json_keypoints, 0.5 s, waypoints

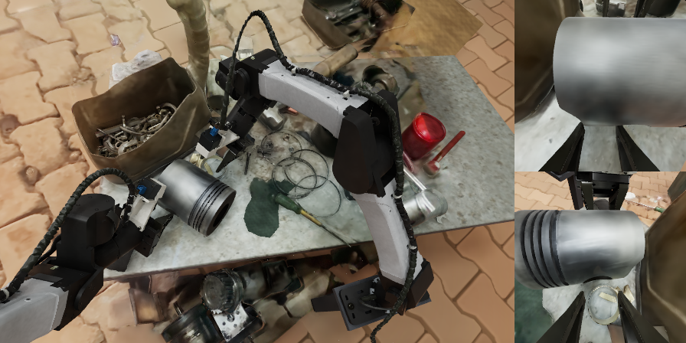R 366 -6 87, -34 61 -72, 80 59 12, 45. L 284 124 45, 54 -56 -62, -72 -70 1, 43. Camera 53 46 623, 43 -24 -87, -27 -96 13
{"right": {"points": [407.2, -79.2, 173.2, 340.5, -25.6, 83.0, 392.4, 12.8, 90.8]}, "left": {"points": [219.7, 192.0, 119.6, 261.9, 102.4, 45.0, 307.0, 146.0, 44.5]}}

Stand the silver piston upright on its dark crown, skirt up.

{"right": {"points": [407.2, -79.2, 173.3, 340.9, -25.3, 83.1, 392.0, 12.5, 90.8]}, "left": {"points": [226.1, 188.2, 122.9, 270.5, 97.3, 51.2, 315.2, 140.6, 51.0]}}
